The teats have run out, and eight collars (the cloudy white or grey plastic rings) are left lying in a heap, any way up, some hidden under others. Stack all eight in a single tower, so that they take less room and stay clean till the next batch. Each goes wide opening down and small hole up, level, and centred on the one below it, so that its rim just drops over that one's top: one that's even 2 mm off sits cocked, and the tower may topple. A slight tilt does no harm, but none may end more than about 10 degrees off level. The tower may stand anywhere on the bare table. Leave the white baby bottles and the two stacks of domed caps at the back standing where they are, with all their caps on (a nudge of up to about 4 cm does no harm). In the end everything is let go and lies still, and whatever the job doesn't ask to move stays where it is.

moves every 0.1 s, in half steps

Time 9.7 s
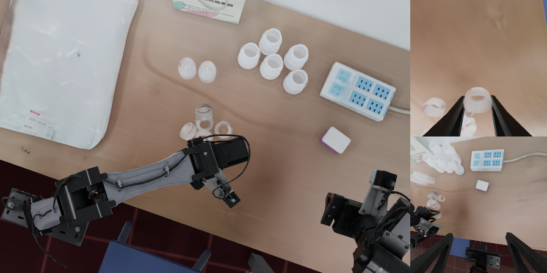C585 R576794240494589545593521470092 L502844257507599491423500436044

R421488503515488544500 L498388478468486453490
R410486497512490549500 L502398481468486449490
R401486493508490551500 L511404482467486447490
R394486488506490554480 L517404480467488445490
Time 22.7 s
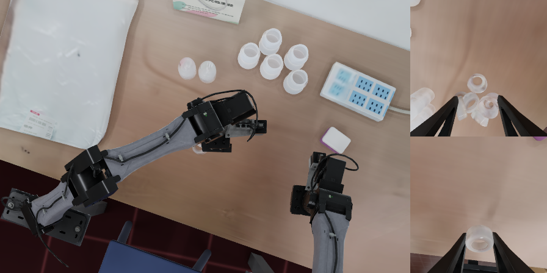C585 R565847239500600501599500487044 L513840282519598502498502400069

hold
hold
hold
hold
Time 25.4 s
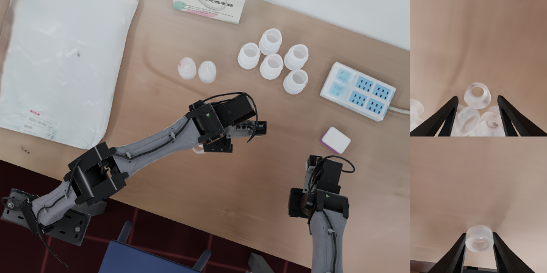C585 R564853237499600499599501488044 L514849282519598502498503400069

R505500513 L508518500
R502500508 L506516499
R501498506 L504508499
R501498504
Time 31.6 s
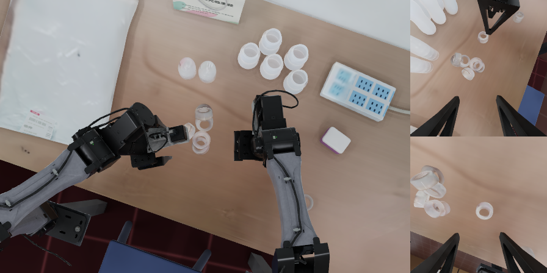C585 R529838272485599502599515498071 L479823273557582505517495402065

R501526518485502466500 L400488511494472511500
R512518508486504468500 L400494507494472513500
R516510499489506474500 L425502502492480512500
R518508488490506478500 L424502498492480512500
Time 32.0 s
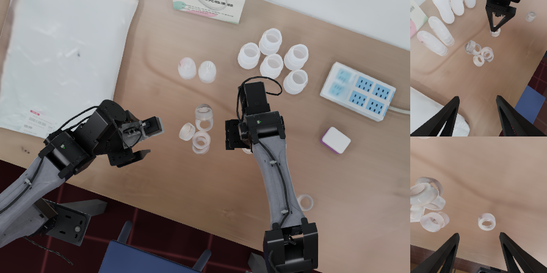C585 R527840277492600500600508500071 L468820275554583513529496404065

R520506478488506482500 L421502501492480512500
R521504480491506483500 L405498504492476514500
R517504482491506485500 L401494503494474513500
R517504484493506485500 L402494501494476513500
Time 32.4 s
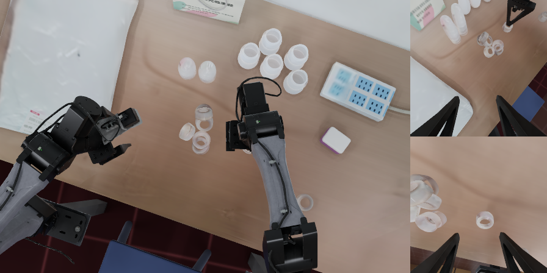C585 R528841276496600498600504498071 L454817278550584521543496410065

R514504487494504489500 L410498497494480513500
R508502490496502491500 L422502495492482514500
R505502495 L435504492492486512500
L445504490492488512500
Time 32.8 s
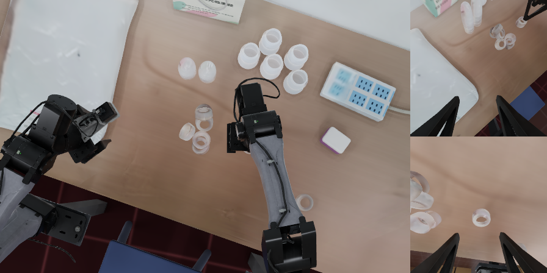C585 R530841274501600496600499497071 L443816280544586526554498416065

L454502493494490509500
L462500493495492507500
L472498493497494507500
L476498492497494505500
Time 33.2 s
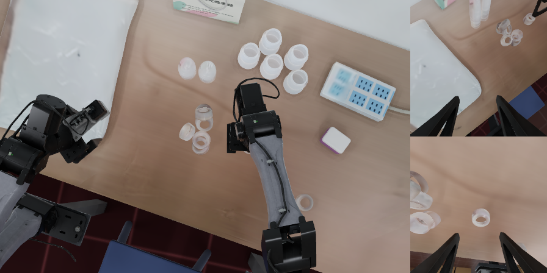C585 R530841274501600496600499497071 L438816280541587527558498418065

L476498494497494505500
L475498497497492505500
L475498497495492507500
L476496494497494505500
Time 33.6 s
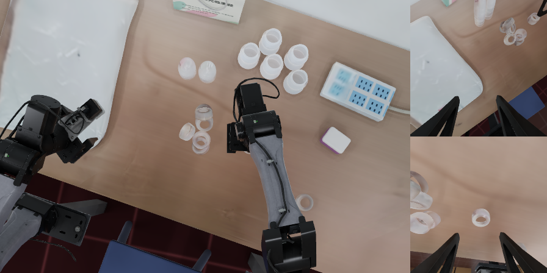C585 R530841274501600496600499497071 L436816280539588528561499421065

L483496495497496505500
L489494494
L493496495
L493494495
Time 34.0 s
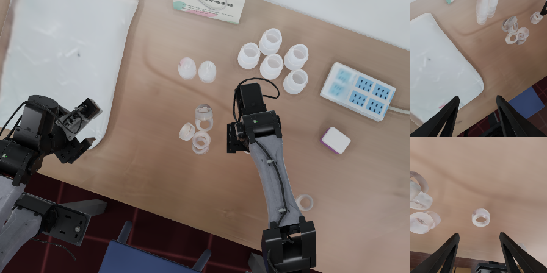C585 R530841274501600496600499497071 L434816280538588529562499422065

L495494495
L495494495
L495494497
L498492500
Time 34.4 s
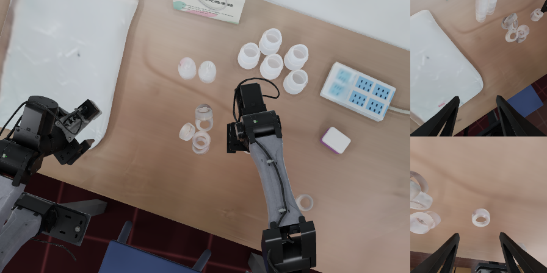C585 R530841274501600496600499497071 L434816279537589527562498422065

L498492502
L500496502
L500498502
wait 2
R500512500
R502524500503502504500
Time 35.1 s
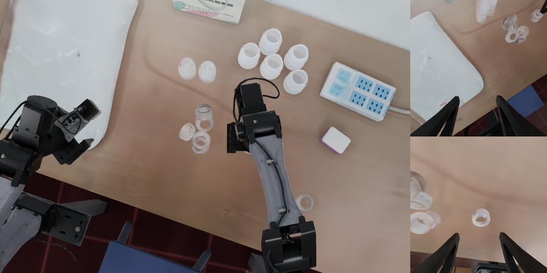C585 R530841275501600496600499497071 L434815280537589528562499422065

R504536499
R506548497505502503500
R504538497
R504534501507500503500
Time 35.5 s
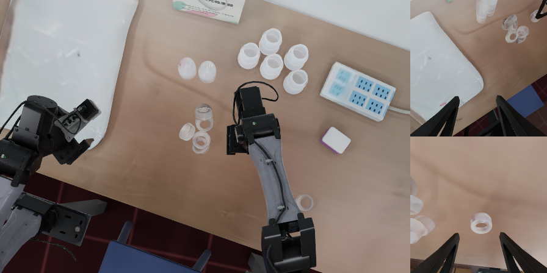C585 R530847274501600496600499497071 L434815280537589528562499422065

R503528506507500503500
R504528501507500503500
R506522499
R506522497
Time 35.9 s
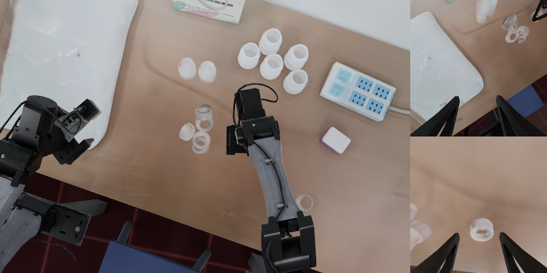C585 R530850274501600498600499497071 L434815280537589528562499422065

R506520499
R506520499
R506522497
R505522495
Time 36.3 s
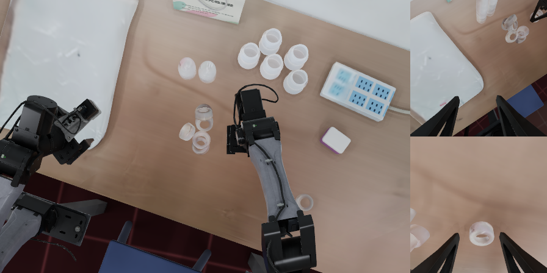C585 R530851275500600500600500496071 L434815280537589528562499422065

R505520493
R505518493
R505516493
R504516491
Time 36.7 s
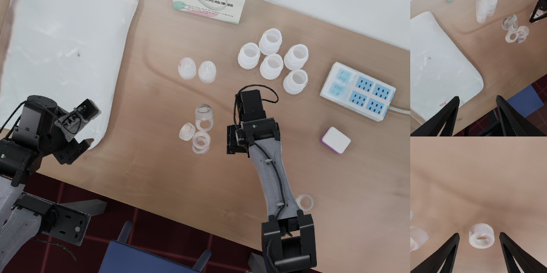C585 R530852275500600500600500496071 L434815280537589528562499422065

R504512491
R501506496
hold
hold
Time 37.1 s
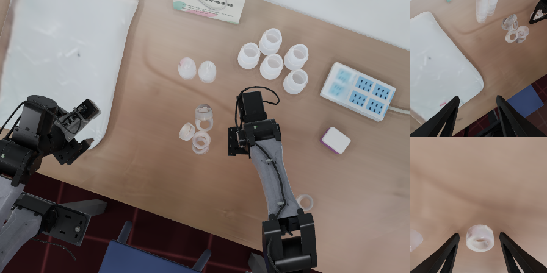C585 R531854274500600500600500497071 L434815280537589528562499422065

hold
hold
hold
R500498500500500500462
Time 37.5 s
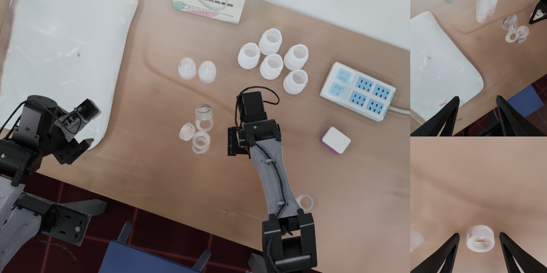C585 R531854274500600500600500497062 L434815280537589528562499422065

R500498500500502500462
R500498500500500500479
R500498500500500500490
R500498500500500500490
R500498500500502500490
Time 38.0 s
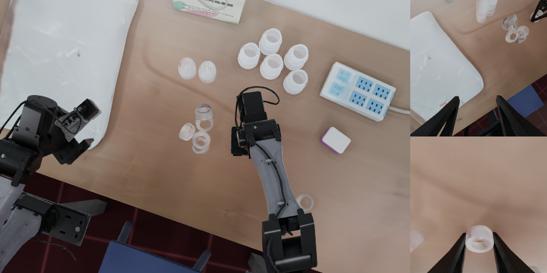C585 R531854274500600500600500497044 L434815280537589528562499422065

R500488500 L508502500500508500489
R500480500 L516504501498516502489
R512460488 L535508499499532504493
R524440475 L549510499499546506500
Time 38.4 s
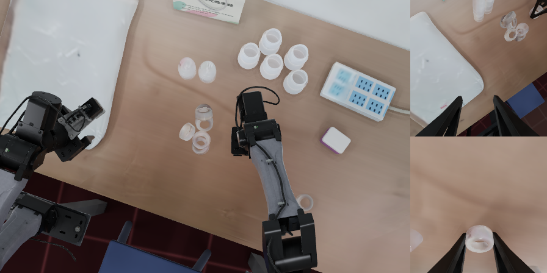C585 R531853274500600499600500496044 L436816280537590524556499417055

R541428457500504500490 L558510495501550504500
R552424441 L558510495500548502500
R554434430498504500490 L556508493500544500500
R555454424 L558506497500542500500
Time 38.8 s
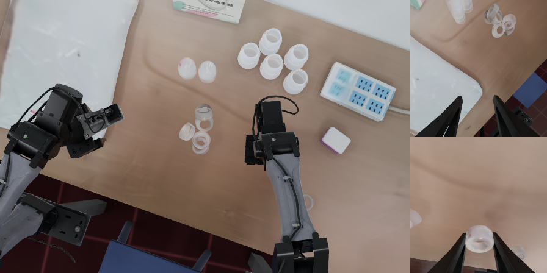C585 R539844267499600502600501493044 L443818280537592514537500407055

R556470422 L562506496500542498500
R556478422496500501490 L564508496500542498500
R558482423 L566510493500542498500
R557486428500500500490 L568510493500542498500
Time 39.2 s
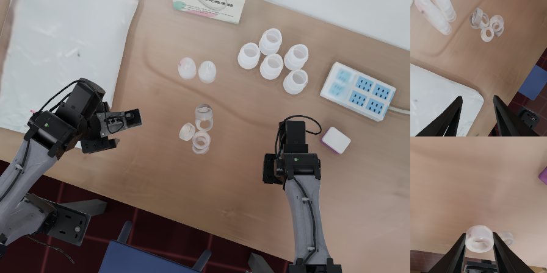C585 R549842255499600499599501489044 L452820280536593507518500402055

R556488432 L568510493498540498500
R555494436502498500490 L570512494498542498500
R556496440504498501490 L574514492496544501500
R548498452506498501490 L567514489496540501500
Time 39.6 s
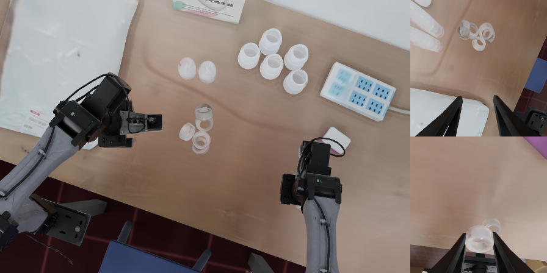C585 R559843243498600496599501486044 L463822281535594500498500400055

R540500464508496498490 L573516488496544501500
R532502475508496498490 L577518485494548501500
R520500488508496498490 L558516485492540502500
R512500498508496498490 L557520479491542504500
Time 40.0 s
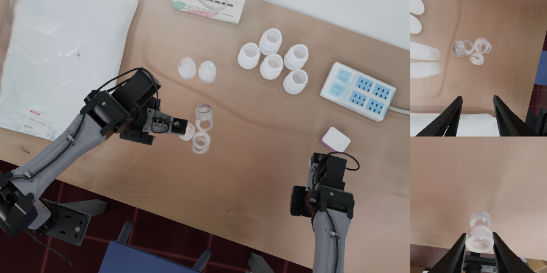C585 R564845237498600496599502486044 L475824283534594495479502402055

R503498507508496498490 L559522476489546506500
R502496508508496498490 L572526474489554508500
R502494508506496499490 L573536467486558513500
R501494506506498499490 L558540462487558515500
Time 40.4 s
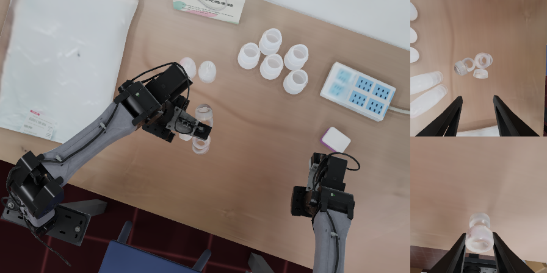C585 R564845238498600497599502487044 L489827284530595488455503411055

R501494504 L543540461485552515500
R501492504 L523534461484544513500
R501492504 L513530461484538513500
R501494504 L505528462484534513500
